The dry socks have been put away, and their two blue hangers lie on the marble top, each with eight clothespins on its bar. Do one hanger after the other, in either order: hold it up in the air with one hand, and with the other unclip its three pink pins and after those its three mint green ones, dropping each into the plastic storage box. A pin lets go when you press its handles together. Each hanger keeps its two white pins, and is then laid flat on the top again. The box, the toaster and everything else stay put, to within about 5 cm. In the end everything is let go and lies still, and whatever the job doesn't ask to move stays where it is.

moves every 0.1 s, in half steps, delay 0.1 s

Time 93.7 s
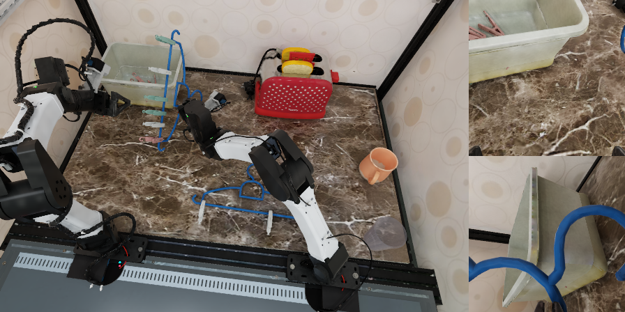C559 R461675409463521590533594492006 L413662395545564562588479458084

L558514344496514477500
L593522356497514479500
L609522388498512486500
L606518419499508487500
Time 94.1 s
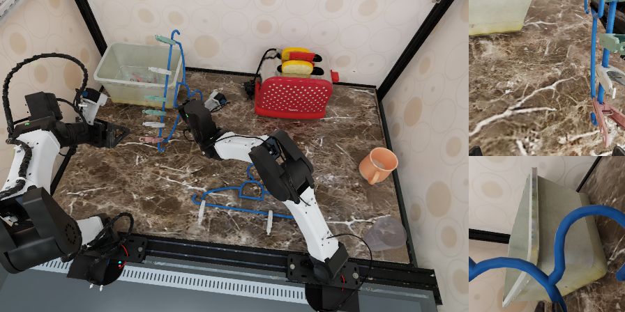C559 R461675409463521590533594492006 L419667368552561560584472454084

L565506459498500490500
L524502485497494493500
L500496500498490495500
L496496500498492496500
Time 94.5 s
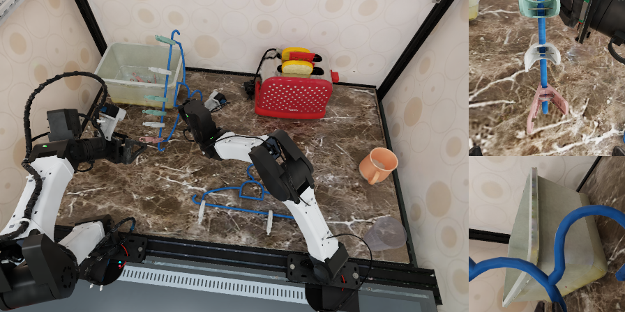C559 R461675409463521590533594492006 L430668361557559557581469450084

hold
L500500496
L500500496
L500498496
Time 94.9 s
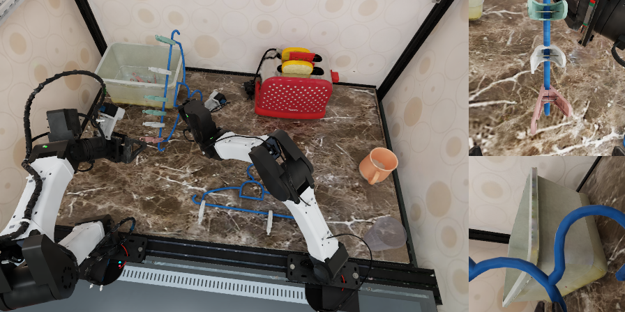C559 R461675409463521590533594492006 L430668361557559558582468452084

hold
hold
hold
hold
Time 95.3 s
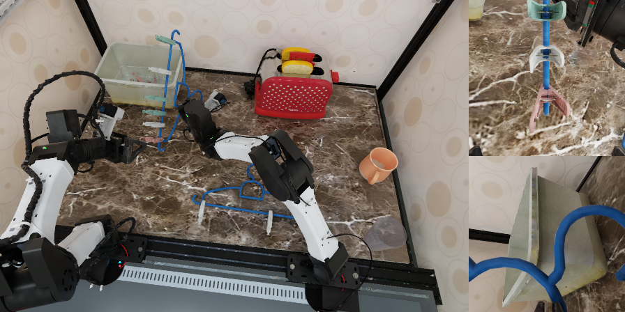C559 R461675409463521590533594492006 L430668361556558558582468453084

L516516515
L530532532
L540544543
L539544551
L526528547505494502500
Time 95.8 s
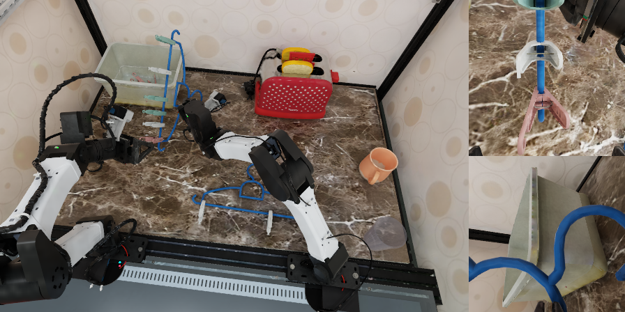C559 R461675409463521590533594492006 L435674363558560555581466452084

L517512543510494502500
L508498532510494502500
L504498523507496501500
L502498514504498500470
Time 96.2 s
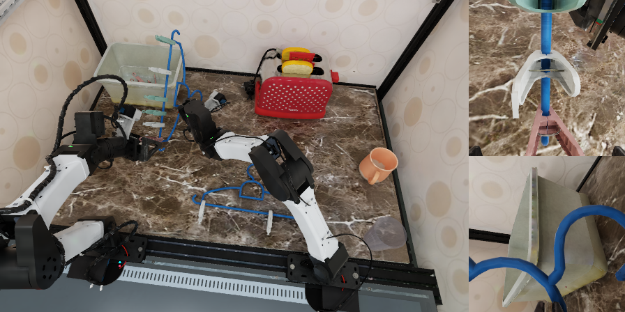C559 R461675409463521590533594492006 L438677368556560557582467453084

L502500510503500501470
L502502505503500501484
L504502505
L503502503
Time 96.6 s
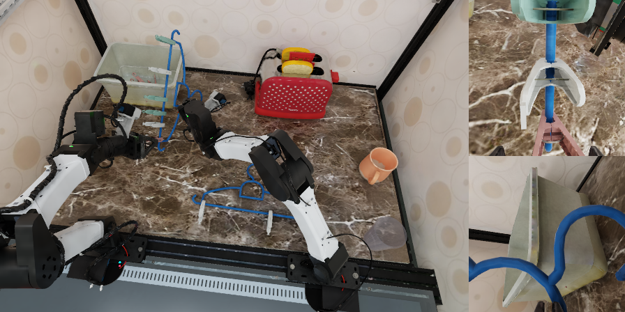C559 R461675409463521590533594492006 L437677369555559559583468454055

L503502503
L501502502500500500460
L500502500500500500460
L500500500500500500464
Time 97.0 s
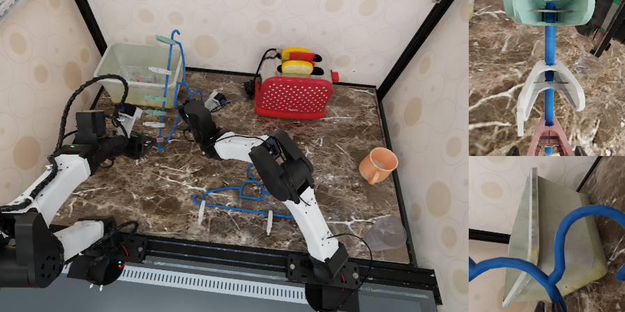C559 R461675409463521590533594492006 L438677369555559559583469454027

L500500500498500501483
L500500500500500500489
L500500500500500500489
L500498500500500500489
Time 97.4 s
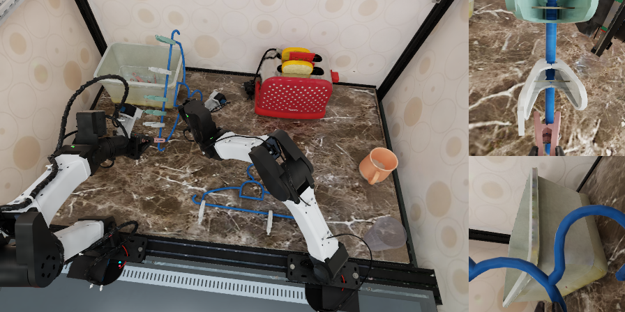C559 R461675409463521590533594492006 L438678369555559559583469454012

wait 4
L480472481
L460448461
L429428455
L411420459503504503490
L412450505501508506490
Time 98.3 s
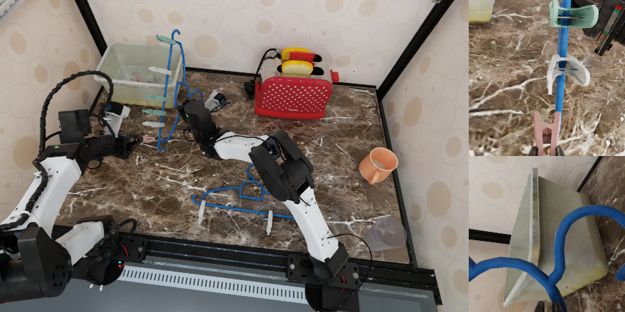C559 R461675409463521590532594492006 L431672366553559561585469457012

L424478546500514509490
L459468593501514511490
L483446622503510512490
L500412634511506515490
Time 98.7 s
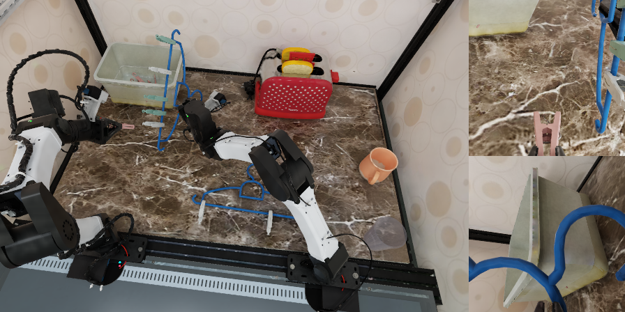C559 R461675409463521590532594492006 L416666376549563560586473458012

L505400641514500516490
L500422634508494514490
L496442625501492513490
L495462619499490512490
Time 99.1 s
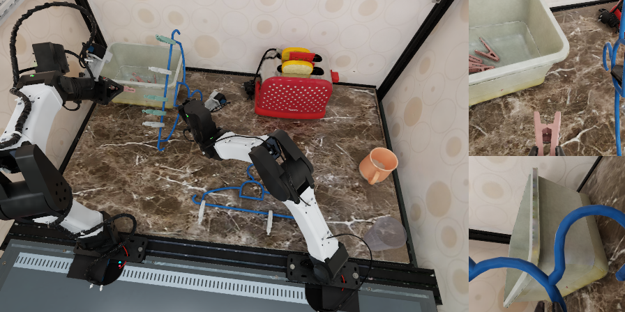C559 R461675409463521590532594492006 L417652397547561564586483453012

L495474614499490512490
L497496614497492512490
L498512615497492512490
L497544622500492513490
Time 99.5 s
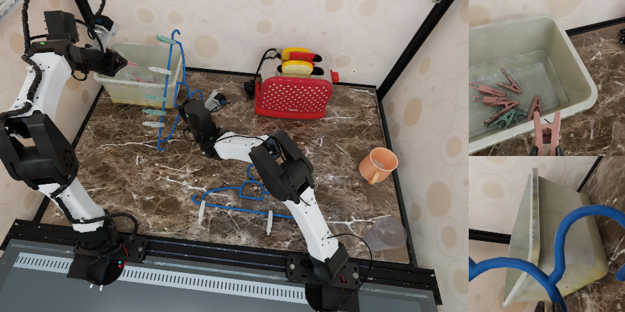C559 R461675409463521590532594492006 L417646420540562567589491455012

L496572627500492513490
L497578614501492513490
L495566605505494511490
L493530567506494508490
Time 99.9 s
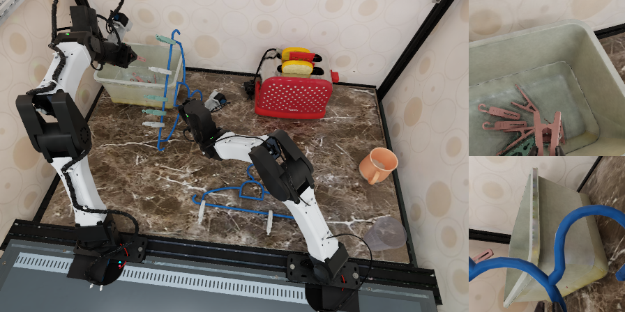C559 R461675409463521590532594492006 L418659439535567566590495457012

L492494541510496507490
L493478519511498504490
L497478512510498502490
L498482510507500501490
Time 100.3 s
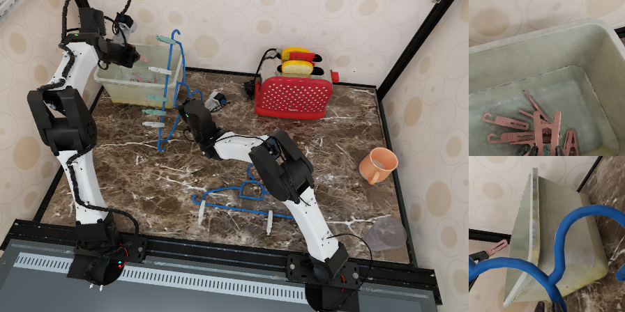C559 R461675409463521590532594492006 L417662444532567567591498458012

L497484508
L499486507
L500488504
L499496503
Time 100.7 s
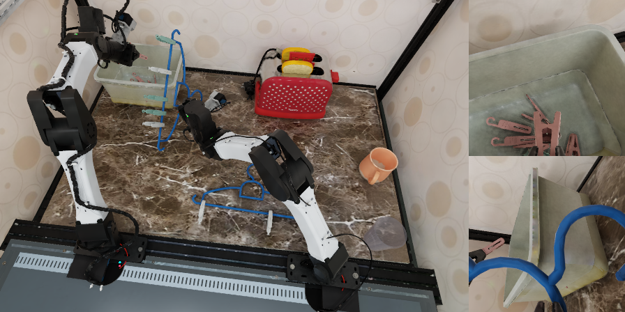C559 R461675409463521590533594492006 L417661445532566568591499458012

hold
hold
hold
L500500500500500500540
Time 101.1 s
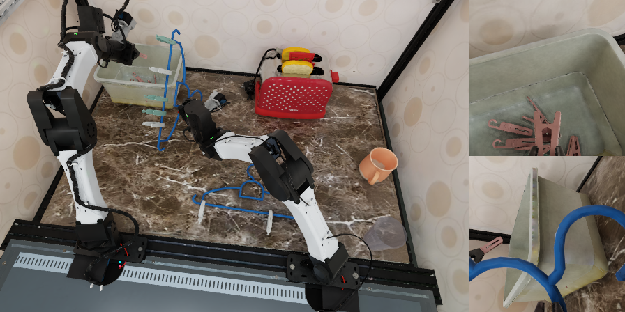C559 R461675409463521590533594492006 L417660445532565569591499458012

L500498500500500500540
L505462467496502491540
L509428434493504484535
L515386394490508474528
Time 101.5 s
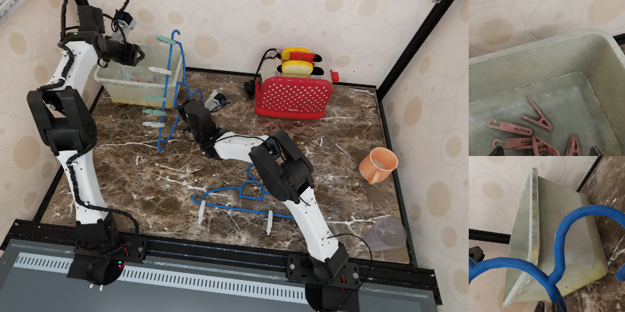C559 R461675409463521590533594492006 L418660444533566568591498458064

L520346366490510467512
L520330352490512463500
L525340348484512461500
L565374369479512463500
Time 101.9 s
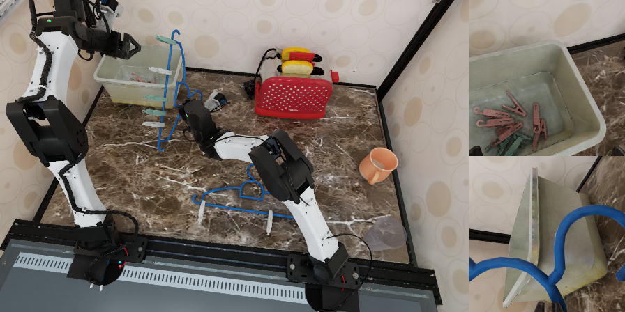C559 R461675409463521590533594492006 L419641431542562566589489455083

L605402388476512467500
L624440426476508476500
L634464452479506483500
L583486471482502490500
